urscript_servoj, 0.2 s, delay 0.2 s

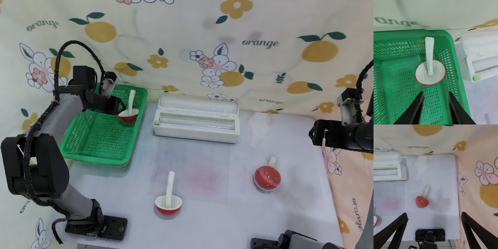R joints -12 77 98 -84 -6 -10, 276 -350 315, 47 1 -88, -1 -100 -1, 93. L joints 10 95 73 -41 21 13, 401 318 148, 48 -28 -83, -20 -96 20, 42. Camera -69 -8 864, 51 7 -86, 14 -99 0
servoj([-0.2181, 1.3441, 1.7117, -1.4593, -0.1089, -0.1778]) # right
rq_move(0) # right
servoj([0.1672, 1.6543, 1.2686, -0.7124, 0.3610, 0.2301]) # left
rq_move(140) # left

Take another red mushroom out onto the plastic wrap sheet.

servoj([0.2058, 1.7072, 1.2466, -0.5952, 0.4115, 0.2912]) # left
rq_move(139) # left
